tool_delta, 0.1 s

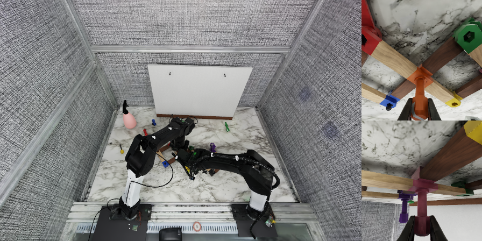R 122 811 392, 30 74 60, -89 -1 45, 19. L -8 810 425, -2 100 -6, 97 1 -25, 19. Camera 886, 0 77 64, 100 0 0

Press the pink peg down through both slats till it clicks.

R500500500500500500489 L500500500500500500489
